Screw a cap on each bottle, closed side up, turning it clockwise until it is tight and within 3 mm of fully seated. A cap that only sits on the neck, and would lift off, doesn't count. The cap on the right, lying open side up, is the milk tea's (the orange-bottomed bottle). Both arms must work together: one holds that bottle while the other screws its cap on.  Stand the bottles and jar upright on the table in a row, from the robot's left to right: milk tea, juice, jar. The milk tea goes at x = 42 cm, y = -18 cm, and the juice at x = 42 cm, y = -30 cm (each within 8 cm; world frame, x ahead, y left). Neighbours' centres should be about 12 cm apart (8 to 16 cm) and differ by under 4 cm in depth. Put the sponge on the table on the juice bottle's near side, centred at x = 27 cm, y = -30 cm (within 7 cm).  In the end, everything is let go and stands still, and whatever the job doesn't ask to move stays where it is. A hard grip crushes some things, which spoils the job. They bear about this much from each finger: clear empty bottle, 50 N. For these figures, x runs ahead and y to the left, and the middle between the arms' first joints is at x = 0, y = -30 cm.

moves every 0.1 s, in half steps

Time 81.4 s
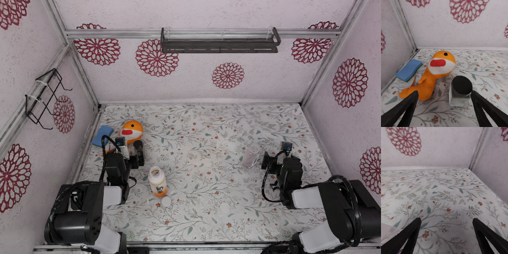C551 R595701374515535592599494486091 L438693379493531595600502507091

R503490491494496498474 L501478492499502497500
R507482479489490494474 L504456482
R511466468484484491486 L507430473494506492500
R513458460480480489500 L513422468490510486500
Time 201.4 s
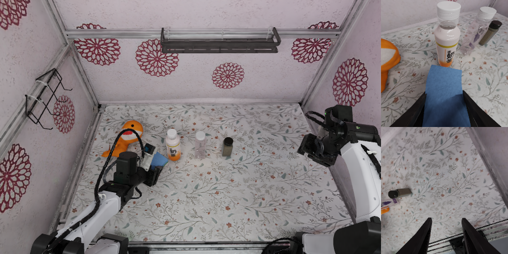C551 R604664351502594535587515454052 L470693357538561569588500452054

L539508490504494499500
L546508496506494500500
L568516491504500499500
L547516492
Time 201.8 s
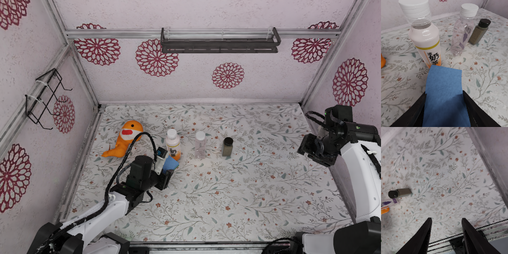C551 R604664351502594535587515454052 L481696354540561568586500449054

L543514497504494499500
L550512502505494497500
L568516497504498499500
L550506502505496497500
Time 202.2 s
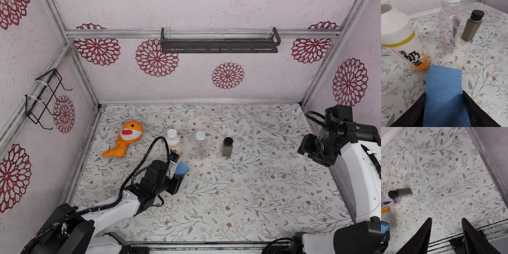C551 R604664351502594535587515454052 L492701352541563566584501446054

L549496510508494494500
L558492515511494493500
L574500512510498495500
L554496509508498494500
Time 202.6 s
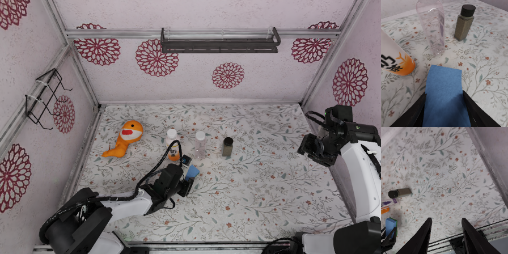C551 R604664351502594535587515454052 L502705351542563565583501444054

L548500514508496494500
L546506515509494492500
L551516511508496494500
L538508506508496496500
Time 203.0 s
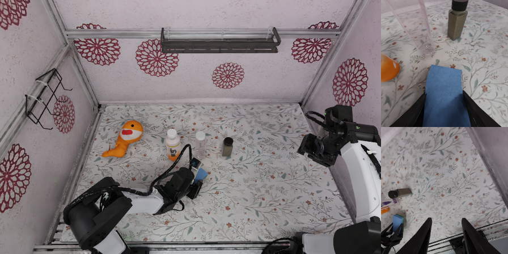C551 R604664351502594535587515454052 L510710351543563564583502444054

L525500513508494494500
L520498515509494492500
L519504513508496494500
L516508508506496496500
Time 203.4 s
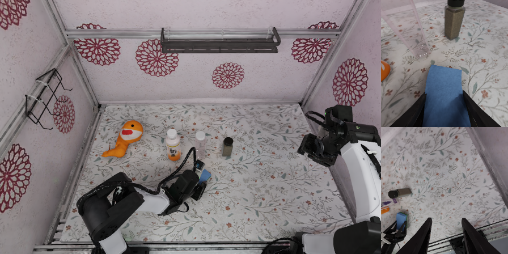C551 R604664351502594535587515454052 L514713352543562566583501444054

L514502509506496496500
L511498510506496496500
L507500511505496497500
L504504508505496497500
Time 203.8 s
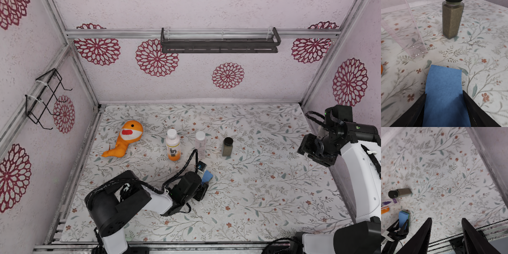C551 R604664351502594535587515454052 L516715352543561566583501444054

L502506507505496497500
L500502506
L498496506
L496492505
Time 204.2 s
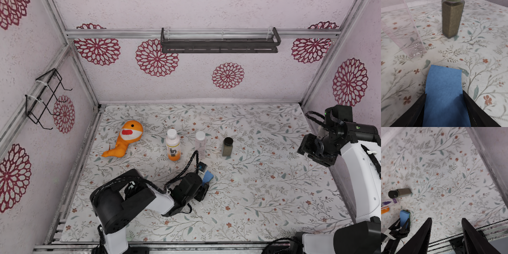C551 R604664351502594535587515454052 L516716353544561567583501445054

L496492505
L495494503
L495494503
L495496503
L495496503
L495496503
L495496503
L493496502
L493496502
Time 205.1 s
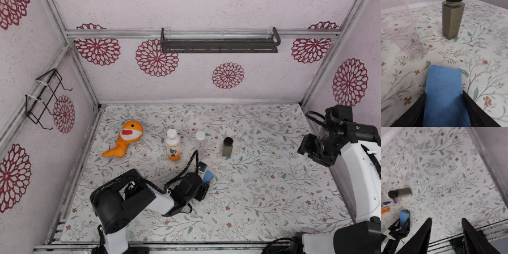C551 R604664351502594535587515454052 L516716353543560567584501445054

L495498503
L496496501
L496498501
L496498501
L496498501
L496498501
L494498500
L496498501
L496498501
L496498501
L496498501
L496498501
L496498501
L496498499
L496498499500500500529
L496498499500500500529
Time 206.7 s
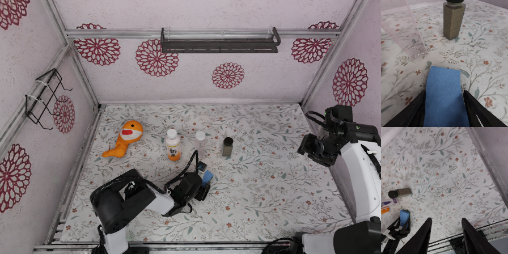C551 R604664351502594535587515454052 L516716353543560568584501446073

L496498499500500500518
hold
hold
hold
L499496497
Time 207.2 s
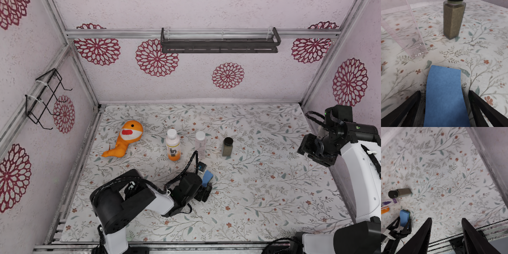C551 R604664351502594535587515454052 L516716353543560568584501446082

L501494498
L496482494
L491472489
L475458479
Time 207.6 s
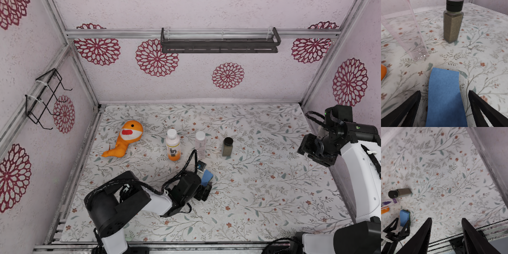C551 R604664351502594535587515454052 L516711352544558569584500446082

L463456473
L439460461496500507500
L423466453493500508500
L413482452492502512500
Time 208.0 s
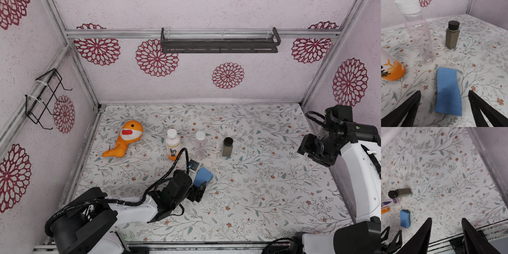C551 R604664351502594535587515454052 L508700347546554571584499446082

L410494455490502511500
L420508461489502513500
L422514457489504515500
L422512457489506513500
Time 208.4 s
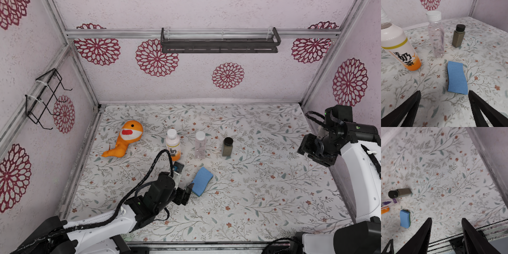C551 R604664351502594535587515454052 L495695342544553572585500448082

L423512458489506513500
L430514458487506513500
L442520460485508514500
L449524462485508514500
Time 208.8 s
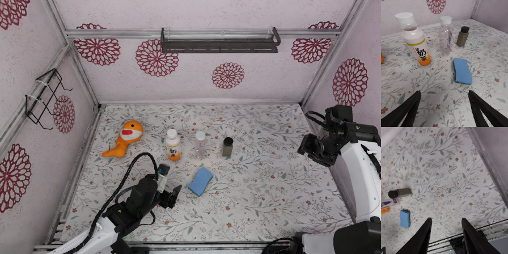C551 R604664351502594535587515454052 L484690338543552573586500449082

L458528463485508514500
L467528466485510512500
L473528472486508510500
L478524476487508508500
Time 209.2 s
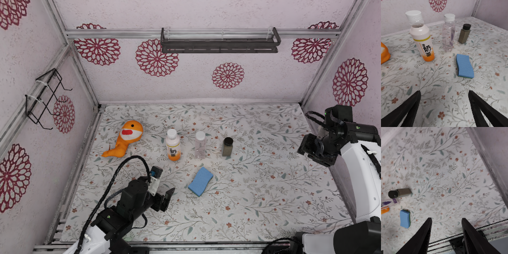C551 R604664351502594535587515454052 L479690336543554572586501449082

L482520477489508507500
L484516478491508508500
L485514480492508506500
L485514482492506506500
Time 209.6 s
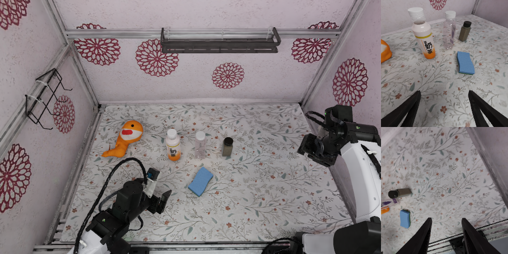C551 R604664351502594535587515454052 L476690334543555572585501448082

L490514486492506506500
L498512487492506504500
L501512490492506504500
L503508492495506503500
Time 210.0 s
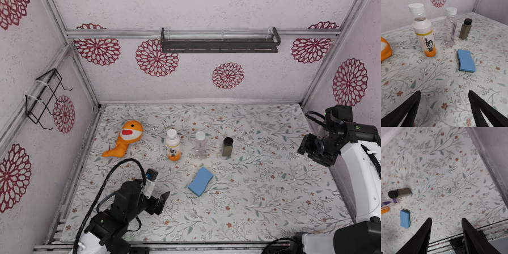C551 R604664351502594535587515454052 L475691333542557571585501448082

L503508492495506503500
L503506492495506503500
L502506494495504503500
L502506494495504503500
L502506494495504503500
L502506494495504503500
L502506494495504503500
L502504494495504503500
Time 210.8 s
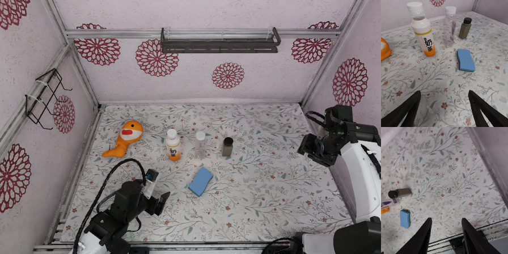C551 R604664351502594535587515454052 L475691333543557570585501447082

L501504496
L501504496
hold
hold
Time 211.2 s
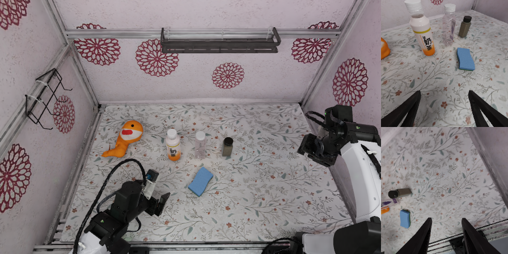C551 R604664351502594535587515454052 L475692332543558569585501447082

hold
hold
hold
L502496501
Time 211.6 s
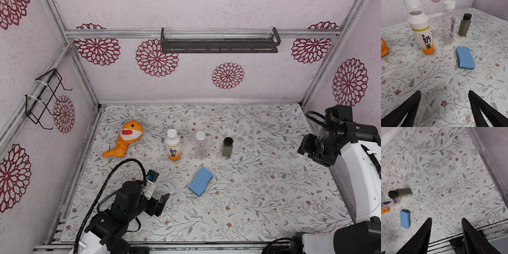C551 R604664351502594535587515454052 L475693332543559568584501446082

L502494501
L501492503
L501492503
L501492503
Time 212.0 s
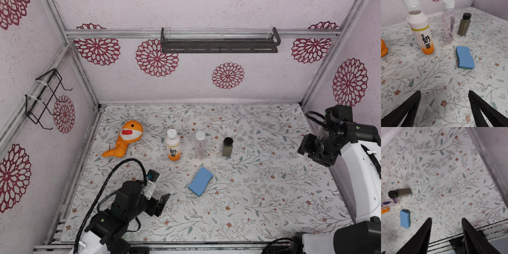C551 R604664351502594535587515454052 L475693332543560568584501445082

L499492502
L499494502
L499494502
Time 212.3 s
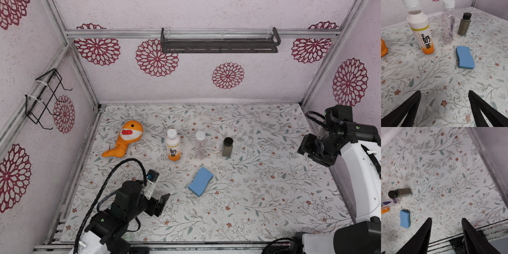C551 R604664351502594535587515454052 L475693332543560568584501446082

done
